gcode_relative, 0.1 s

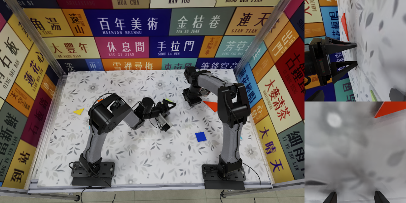R 380 -182 14, 0 0 -100, -92 -40 -1, 51. L 319 -68 47, 36 -88 -32, -9 31 -95, 83. Camera -141 35 906, 51 0 -86, 2 -100 1

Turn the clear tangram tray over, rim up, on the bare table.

T1 G91 G1 X0.0 Y0.0 Z0.0 A0.0 B0.0 C0.0 S49.7
T2 G91 G1 X0.0 Y0.0 Z0.0 A0.0 B0.0 C0.0 S84.1
